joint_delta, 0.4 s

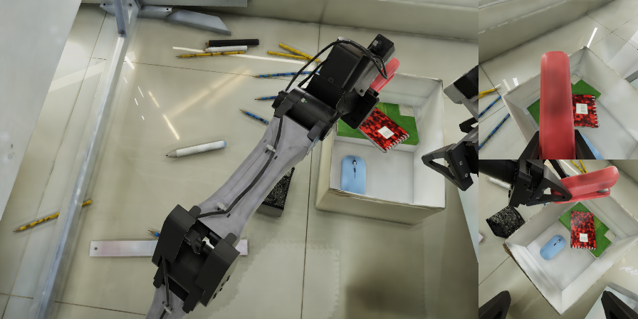R joints -16 101 117 -88 -28 -52, 369 -252 297, 39 38 -84, 66 -75 -4, 91. L joints -34 129 125 -33 12 2, 501 -147 220, 52 -60 -61, -70 -71 9, 30. Camera 105 64 845, 37 2 -93, 6 -100 0

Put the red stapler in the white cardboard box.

R500503502500501500501 L436639617507508460470
